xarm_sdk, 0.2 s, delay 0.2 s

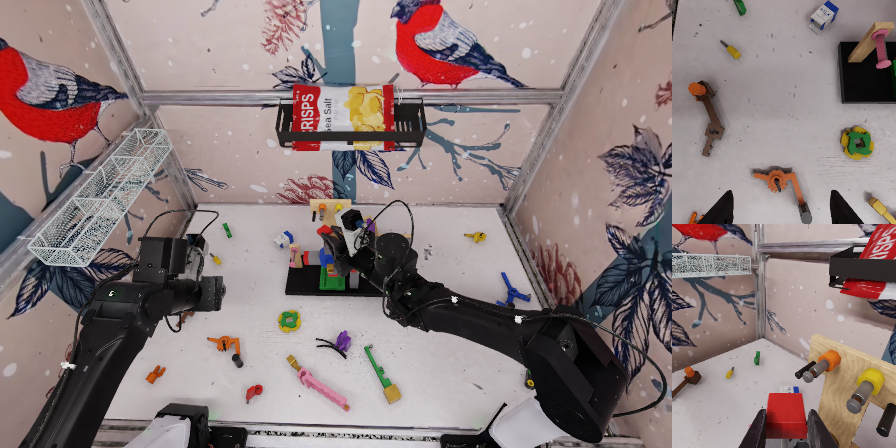R 359 34 277, 71 71 -3, 71 -71 3, 25. L 248 294 213, 59 -1 -81, 0 -100 1, 59. Camera -120 -6 802, 70 4 -72, 3 -100 -2
right.set_servo_cartesian([358.5, 34.1, 277.3, 133.1, -87.3, 91.8])
right.set_gripper_position(230)
left.set_servo_cartesian([247.7, 293.9, 212.9, 179.1, -36.4, 0.8])
left.set_gripper_position(550)

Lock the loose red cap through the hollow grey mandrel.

right.set_servo_cartesian([372.2, 34.3, 277.8, 133.0, -86.4, 92.0])
right.set_gripper_position(131)
left.set_servo_cartesian([247.6, 293.9, 212.8, 179.1, -36.3, 0.8])
left.set_gripper_position(553)
